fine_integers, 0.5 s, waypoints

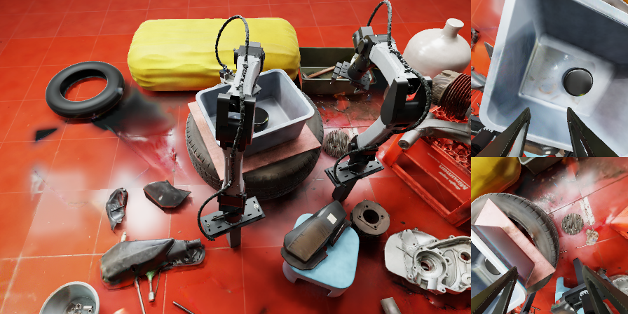R 255 -320 410, 31 -1 -95, -67 -72 -21, 93. L 319 84 417, 25 10 -96, 37 -93 0, 54. Camera -410 397 1207, 54 -21 -82, -39 -92 -1
25489,-32033,40992,-27741,11310,-4499,9320,31917,8352,41735,-30109,-5814,-4071,5390

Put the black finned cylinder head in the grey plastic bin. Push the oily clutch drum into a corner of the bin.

24261,-33816,34138,-23361,18367,-3309,7090,33375,-84,35483,-27890,-10261,-4589,4532
